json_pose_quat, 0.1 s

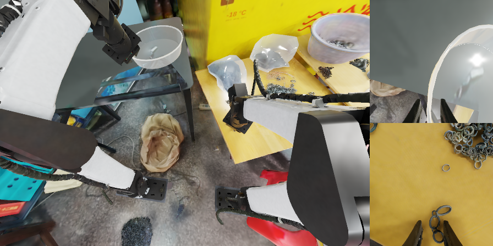R 304 -184 14, 22 -15 -97, -55 -84 1, 28. L 427 235 288, 52 24 -82, 74 -60 30, 25. Camera 44 -36 548, 43 15 -89, 12 -99 -11
{"right": {"position": [0.304, -0.184, 0.014], "rotation": [0.041, 0.950, -0.282, 0.126], "gripper": 0.028}, "left": {"position": [0.427, 0.235, 0.288], "rotation": [0.016, 0.842, 0.446, 0.302], "gripper": 0.025}}

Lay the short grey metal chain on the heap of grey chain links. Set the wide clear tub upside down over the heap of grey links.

{"right": {"position": [0.304, -0.186, 0.009], "rotation": [0.040, 0.950, -0.283, 0.126], "gripper": 0.021}, "left": {"position": [0.431, 0.236, 0.279], "rotation": [0.007, 0.847, 0.440, 0.296], "gripper": 0.019}}
